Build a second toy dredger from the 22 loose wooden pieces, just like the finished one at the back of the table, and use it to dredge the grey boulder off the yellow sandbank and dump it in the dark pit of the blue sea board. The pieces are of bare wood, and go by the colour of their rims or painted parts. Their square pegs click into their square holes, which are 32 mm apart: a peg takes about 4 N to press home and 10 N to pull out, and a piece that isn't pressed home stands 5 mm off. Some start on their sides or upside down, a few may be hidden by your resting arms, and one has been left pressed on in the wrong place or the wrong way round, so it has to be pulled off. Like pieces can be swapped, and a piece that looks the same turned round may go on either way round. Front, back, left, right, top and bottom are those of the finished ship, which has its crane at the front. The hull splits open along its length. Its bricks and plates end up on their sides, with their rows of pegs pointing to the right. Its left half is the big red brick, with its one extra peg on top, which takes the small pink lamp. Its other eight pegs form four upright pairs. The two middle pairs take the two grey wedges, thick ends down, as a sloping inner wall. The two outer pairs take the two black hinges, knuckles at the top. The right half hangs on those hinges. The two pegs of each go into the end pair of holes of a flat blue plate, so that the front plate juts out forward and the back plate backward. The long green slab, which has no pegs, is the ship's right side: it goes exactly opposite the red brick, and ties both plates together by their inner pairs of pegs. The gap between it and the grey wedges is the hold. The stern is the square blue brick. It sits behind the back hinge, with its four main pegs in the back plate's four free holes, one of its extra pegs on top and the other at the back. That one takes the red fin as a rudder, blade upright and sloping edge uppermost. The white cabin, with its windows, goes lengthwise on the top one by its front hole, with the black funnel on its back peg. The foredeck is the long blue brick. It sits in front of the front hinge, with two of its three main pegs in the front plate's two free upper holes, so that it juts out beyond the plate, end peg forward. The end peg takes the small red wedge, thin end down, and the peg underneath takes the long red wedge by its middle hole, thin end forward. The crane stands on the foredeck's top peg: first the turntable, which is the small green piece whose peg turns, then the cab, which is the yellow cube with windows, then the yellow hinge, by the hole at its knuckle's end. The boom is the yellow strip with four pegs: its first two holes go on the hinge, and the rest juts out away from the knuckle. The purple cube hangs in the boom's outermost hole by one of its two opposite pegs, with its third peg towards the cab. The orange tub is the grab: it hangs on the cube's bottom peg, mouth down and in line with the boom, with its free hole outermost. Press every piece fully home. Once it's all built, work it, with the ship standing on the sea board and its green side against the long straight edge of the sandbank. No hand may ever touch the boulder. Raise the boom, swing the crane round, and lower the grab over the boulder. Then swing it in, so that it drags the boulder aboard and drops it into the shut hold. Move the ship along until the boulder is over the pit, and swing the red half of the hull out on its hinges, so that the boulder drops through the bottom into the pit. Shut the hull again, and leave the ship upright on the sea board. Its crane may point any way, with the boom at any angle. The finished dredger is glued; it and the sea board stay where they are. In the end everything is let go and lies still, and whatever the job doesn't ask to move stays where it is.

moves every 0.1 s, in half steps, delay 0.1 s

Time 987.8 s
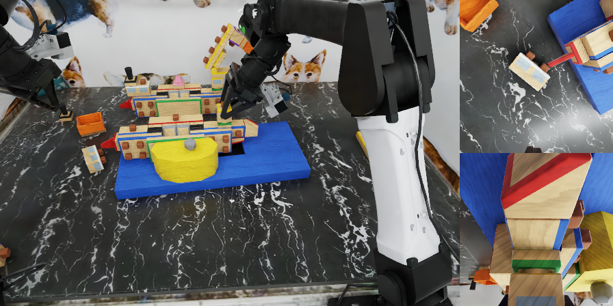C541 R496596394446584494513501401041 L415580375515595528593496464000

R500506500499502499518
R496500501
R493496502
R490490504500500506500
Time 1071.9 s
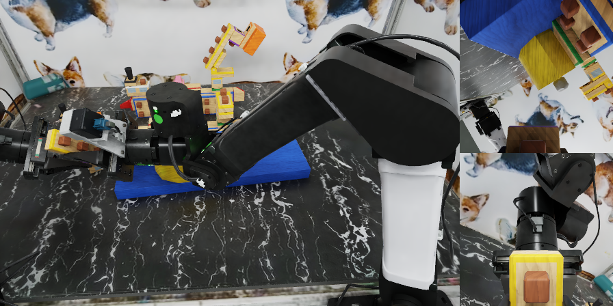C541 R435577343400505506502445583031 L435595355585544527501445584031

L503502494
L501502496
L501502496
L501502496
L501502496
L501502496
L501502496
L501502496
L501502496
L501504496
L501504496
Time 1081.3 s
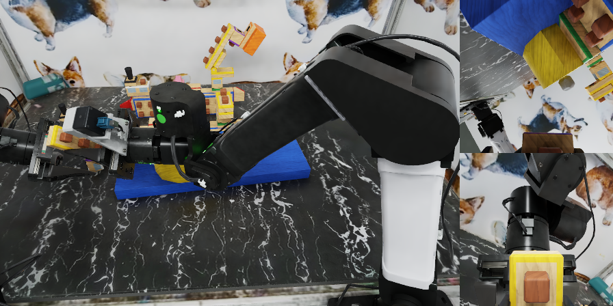C541 R435576344400502507504444583031 L438595353584546527503446584051

R497508494496498496490 L500496503
R497508494496498496490 L501496501
R496510493 L501496501
R494510494496498496490 L501496501
R494510494496498496490 L501496501
R496510493496498496490 L501496501
R496510496496498496490 L500496503
R496512496496498496490 L500496503
R496512496496498496490 L501496501
R496510493496498496490 L501496501
R494510494496498496490 L501496501
R494512494496498496490 L500496503
R496512496496498496490 L500496503
R494510494496498496490 L501496501
R494510494496498496490 L501496501
R496510493496498496490 L500496503
R494512494496498496490 L500496503
R496510496496498496490 L501496501
R494510494496498496490 L501496501
R494510494496498496490 L500496503
R494510494496498496490 L500496503
R496510496496498496490 L500496503
R494510494496498496490 L501496501
R494510494496498496490 L501496501
R496510496496498496490
R496510496496498496490 L484488496
R497510494496498496490 L467480491
R494510494496498496490 L456474485
R494510494496498496490 L459474474
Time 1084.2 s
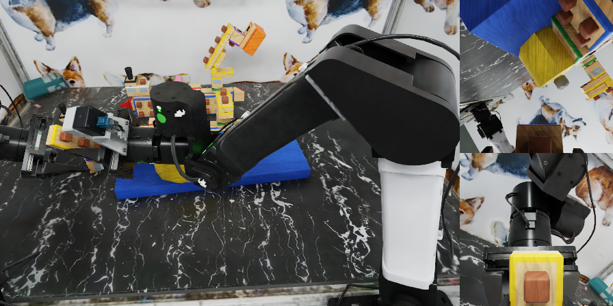C541 R435576344400502507505444583031 L432592355583547530502443582051

R496510496496498496490 L462482485497514509510
R496510496496498496490 L463490501499522521510
R507492515497504497490 L468502513501526528515
R519474538499508499490 L472514512499524530510
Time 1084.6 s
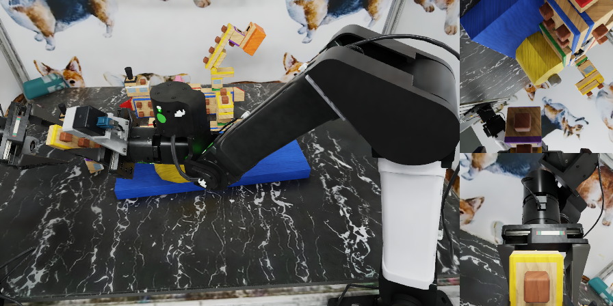C541 R435576344400502507505444583031 L426588358581552527511440580065

R528458557499512499490 L476522507496524530506
R537456569499516501490 L479524510496522530510
R537462569499516501490 L478524515496522530510
R535470567499516501490 L479524516496522530506
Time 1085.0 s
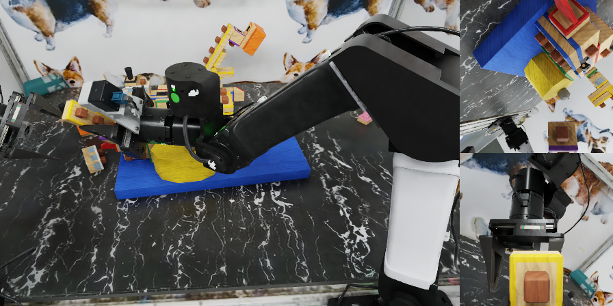C541 R442568354401499516514443581031 L421590363575562522527441576079

R522484546499510499490 L485522507495518523500
R526484548497510500490 L486524509495518523510
R532482550497512500490 L483524512496518524510
R544476561499516501490 L479526522498520528505
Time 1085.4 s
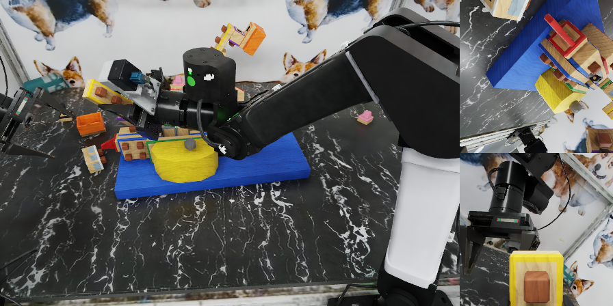C541 R447566363403497523521442579031 L418592367569570517540443572088

R533482546499512501490 L483522512496516521500
R535496545499512501490 L483524514498516523500
R540510547497512500490 L481526517498518526500
R549516556499516501490 L478526526499520530500
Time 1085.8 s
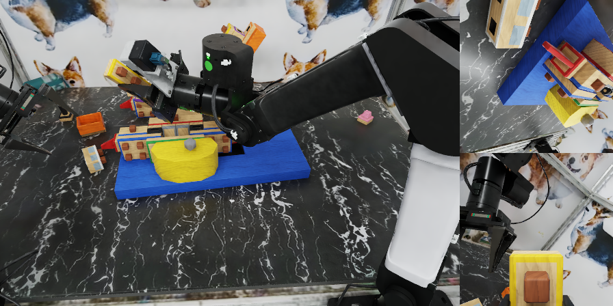C541 R454562372405495531528441576031 L415594372562577515551446567089

R538514542499512501490 L471530539499522535500
R516506515 L467534546501526540500
R499502499 L463536556504528545500
R494504494 L463538556504528548500
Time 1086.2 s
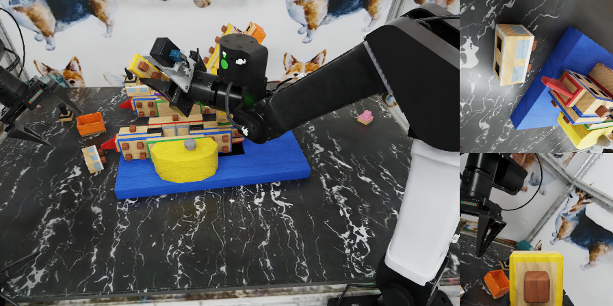C541 R460563379408494538534441573031 L411596381550586512567453558089

R494506494 L461538560502528549500
R494508494 L460538564504526551500
R494508494 L460538567505526552500
R494508494 L462540566505526552500
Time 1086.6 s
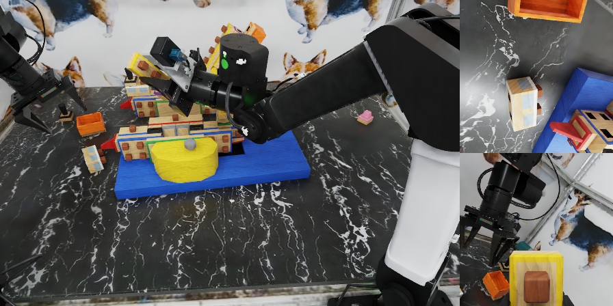C541 R460563379408493538534441573031 L407600393531594511583467546089

R493508493 L463536570507524551500
R494508494 L466532567508520547500
R494508494 L468530556506516539500
R494508494 L474528544505512535500
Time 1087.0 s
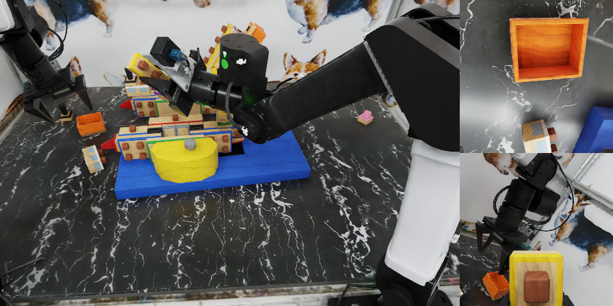C541 R460563379408493538534441573031 L404604403514598514592482535089

R494508494 L478526537505510530500
R494508494 L482524533503508525500
R494508494 L485524530503508523500
R494508494 L485522527503506520500
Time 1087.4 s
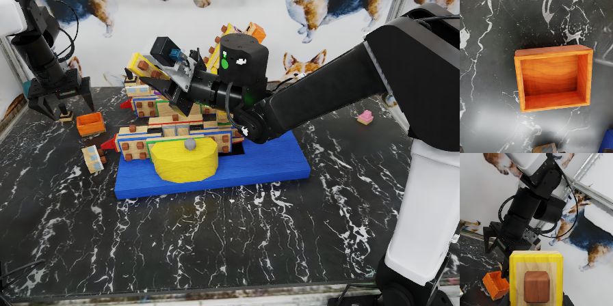C541 R460563378408493538534441573031 L402606408505599516595491530089

R496508496 L488522524502506518500
R497508497 L489520526503506517500
R499508499 L491520527503506517500
R499506499 L492518520502504516500
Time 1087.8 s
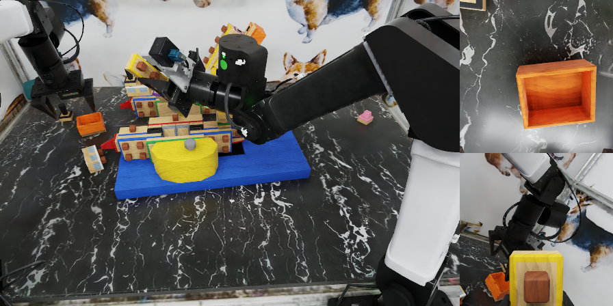C541 R460563378407494537534441574031 L401608410500599517596496527089

R497506500 L493516516502502513500
R499506501 L493514510499502510500
R499506501 L493512510500502508500
R499506501 L493514507499502507500
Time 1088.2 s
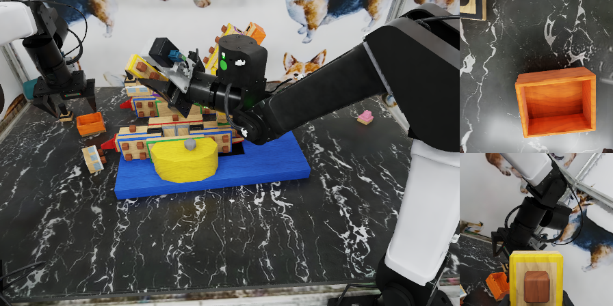C541 R460563378407494537534441574031 L401608411498598518596497527089

R499506501 L493514504499500507500
R499506501 L493514504499500507500
R499506501 L493514504499500507500
R499504501 L493514504499500507500
R499506501 L493514504499500507500
R499504501 L494514503499500507500
R499506501 L496514504497500506500
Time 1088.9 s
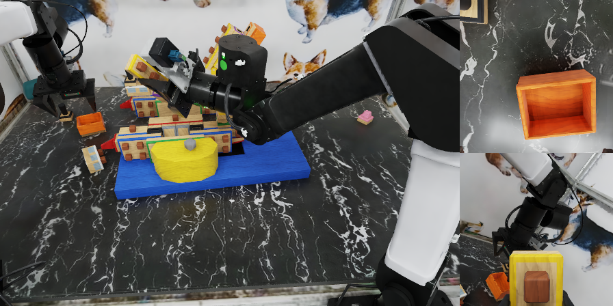C541 R460563378407494537534442574031 L400608412497598518596498527089

R499506501 L499514501
R499506501 L500512500
R499504501 L500508500
R499504501
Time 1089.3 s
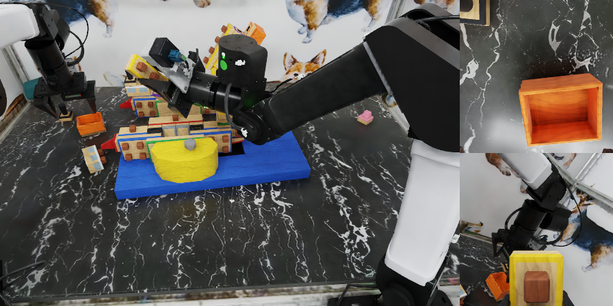C541 R460563378407494537534442574031 L400609412496598518596499527089

R499504501
R499506501
R499504501
R499504501
R499504501
R499504501
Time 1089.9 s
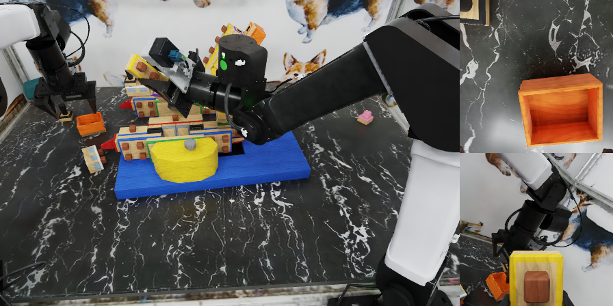C541 R460563378407494537534442574031 L400609412495598517596500526089

R499504501
R499504501
R499504501
R499504501
R499504501 L511498500501494501500
L518498498501490501500
L524498498500486500500
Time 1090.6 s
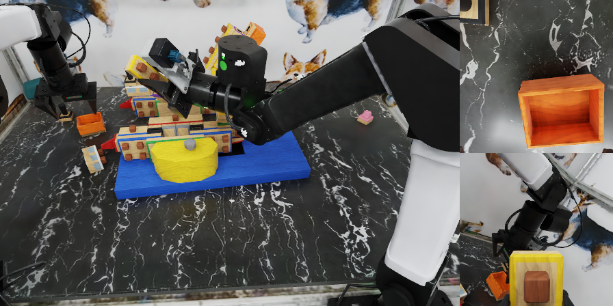C541 R460564378407494537533442574031 L402610412494598517596501527089

L524498495501484499500
L517498494501482499500
L513498493500482500500
L514498491500482500500
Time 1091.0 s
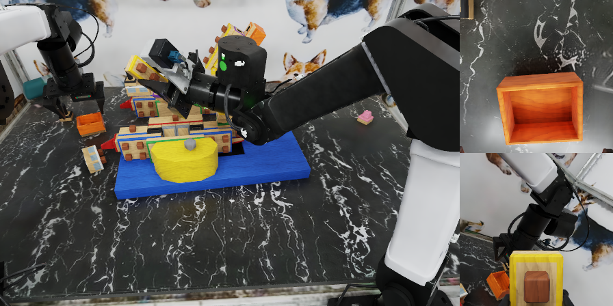C541 R460564378407494537533442574031 L405610412493598517595501532089

L514496491500484500500
L508496491499488499500
L503496491499490499500
L497496492500492500500
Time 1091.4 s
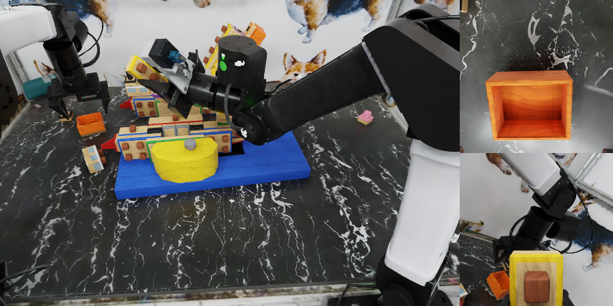C541 R460564378407494537533442574031 L407610412493598517594501535089

L497496494500494500500
L497496494
L496496493
L497496494
L497496494
L497496494
L497496494
L497496494
L497496494
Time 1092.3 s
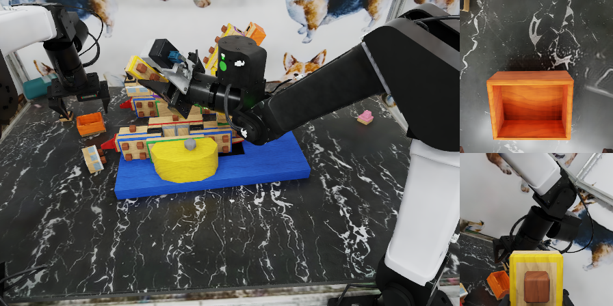C541 R460564378407494537533442574031 L407610412492598517593501537089

L497496494
L497496494
L497496494
L498496493
L500496494
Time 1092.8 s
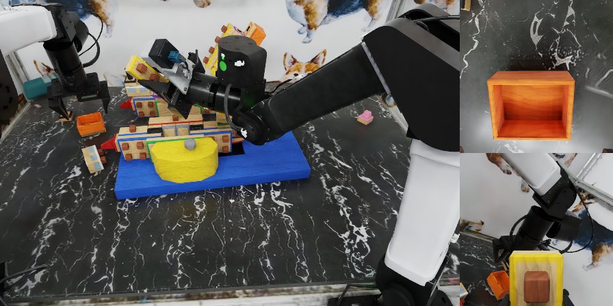C541 R460564378407494537533442574031 L407610412492598516593501537089

L500494497
L500490500
L500490500
L500490500
L500490500
L499490499
L499490499
L500490500
L500488500
L500488500
L496510504
L494528509
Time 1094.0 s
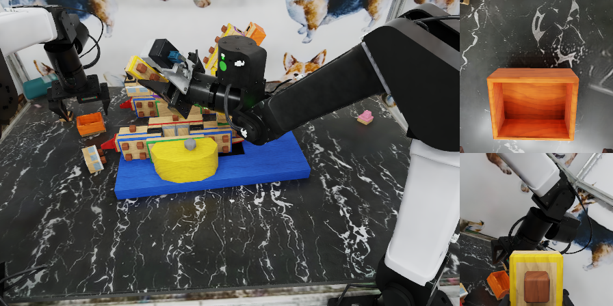C541 R460564378407494537533442574031 L407612411492599515593502537089

L495538511
L496524513
L496524516
L496528513
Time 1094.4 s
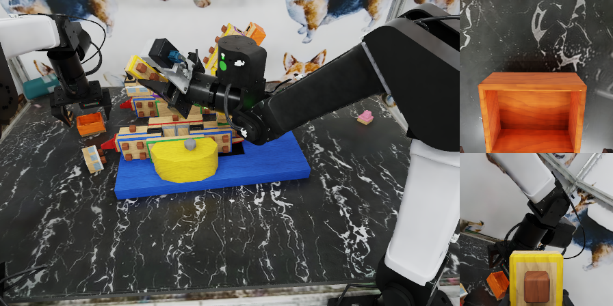C541 R460564378407494537533442574031 L407615412492598516593501538089

L495534511
L494536509
L494536509
L494538506
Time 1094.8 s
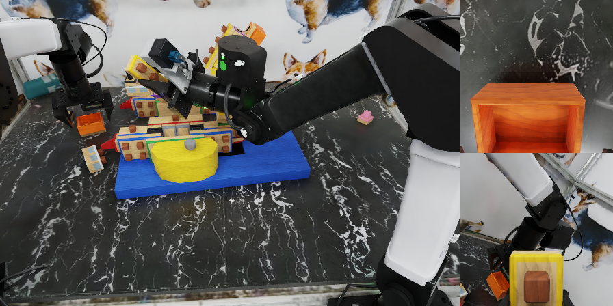C541 R460564378407494537533442574031 L407617413492598517593501538089

L493538504
L494534503
L494530503
L494526503
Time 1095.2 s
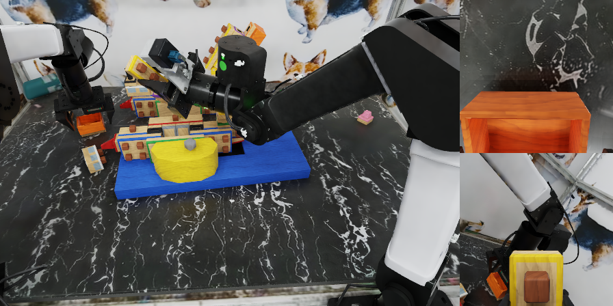C541 R460564378407494537533442574031 L407620414492598518593501538089

L493524502
L494524500
L494522500
L493522499
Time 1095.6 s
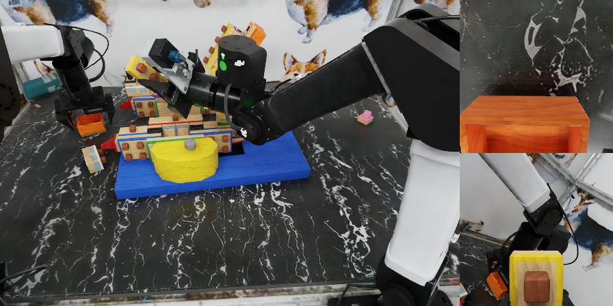C541 R460564378407494537533442574031 L407621414492598518593501538089

L493522499
L493520499
L493520499
L494520497
L494520497
L494520497
L493520499
L494520500
L496518499
L496514499
L496512499
L496512499
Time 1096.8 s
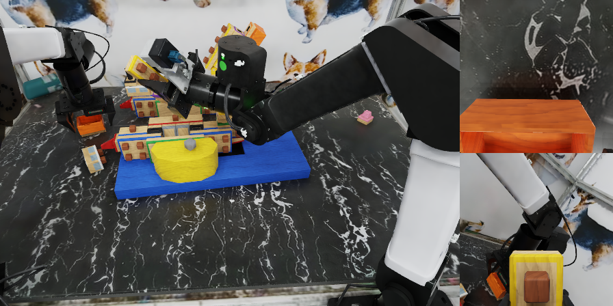C541 R460564378407494537533442574031 L407622414492598517593501538089

L496512499
L496512499
L496510499
L496510499
L497510500
L499508499
L500506500
hold
